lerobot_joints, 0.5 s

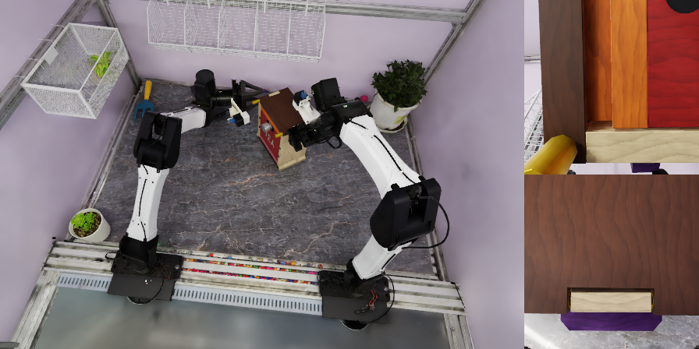R joints 24 97 91 -55 -6 -10, 384 -123 204, 41 27 -87, 55 -83 0, 88. L joints -12 141 103 39 68 92, 551 32 185, 18 -98 1, 3 0 -100, 41. Camera -160 -30 888, 50 3 -87, 10 -100 2
{"right_j1.pos": 23.6, "right_j2.pos": 97.4, "right_j3.pos": 90.8, "right_j4.pos": -54.6, "right_j5.pos": -5.7, "right_j6.pos": -9.6, "right_grip.pos": 98, "left_j1.pos": -11.7, "left_j2.pos": 141.1, "left_j3.pos": 102.7, "left_j4.pos": 38.8, "left_j5.pos": 67.6, "left_j6.pos": 91.9, "left_grip.pos": 45}

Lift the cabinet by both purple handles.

{"right_j1.pos": 23.9, "right_j2.pos": 99.6, "right_j3.pos": 88.0, "right_j4.pos": -48.8, "right_j5.pos": -5.7, "right_j6.pos": -9.2, "right_grip.pos": 99, "left_j1.pos": -14.0, "left_j2.pos": 144.7, "left_j3.pos": 106.5, "left_j4.pos": 37.7, "left_j5.pos": 64.9, "left_j6.pos": 90.9, "left_grip.pos": 45}
